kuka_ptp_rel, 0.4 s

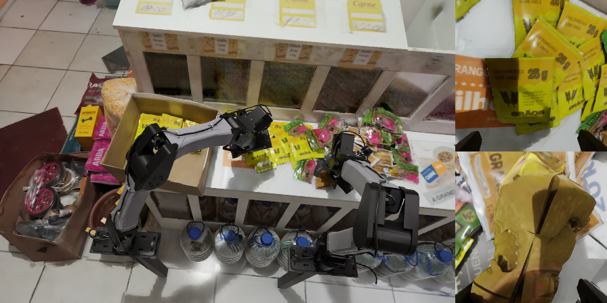R joints -5 81 39 -23 22 43, 292 -391 54, 36 -40 -85, -79 -61 -4, 91. L joints -50 122 99 -40 -5 -64, 348 -74 93, 37 -28 -89, 19 -91 37, 92. Camera -184 -9 919, 52 2 -85, 8 -100 2

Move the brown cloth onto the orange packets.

R: PTP_REL {A1 0.51, A2 0.24, A3 0.46, A4 -0.64, A5 0.25, A6 0.65}
R: GRIP(91.8)
